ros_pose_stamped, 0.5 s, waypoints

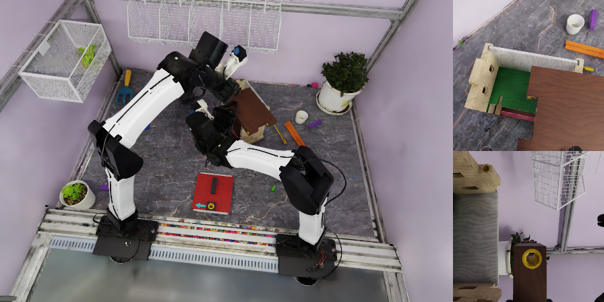R 376 -17 256, 92 -39 -6, 3 -8 100, 16. L 405 -4 313, 52 -46 -72, -70 -72 -4, 47. Camera -160 -30 888, 50 3 -87, 10 -100 2
right_pose: {position: {x: 0.3757, y: -0.0167, z: 0.2559}, orientation: {x: 0.620, y: 0.381, z: 0.398, w: 0.559}}
right_gripper: {position: 0.0159}
left_pose: {position: {x: 0.4049, y: -0.0036, z: 0.3128}, orientation: {x: 0.857, y: -0.357, z: 0.352, w: 0.120}}
left_gripper: {position: 0.0469}

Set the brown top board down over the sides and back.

right_pose: {position: {x: 0.4541, y: -0.0012, z: 0.2466}, orientation: {x: 0.599, y: 0.395, z: 0.391, w: 0.576}}
right_gripper: {position: 0.0000}
left_gripper: {position: 0.0474}
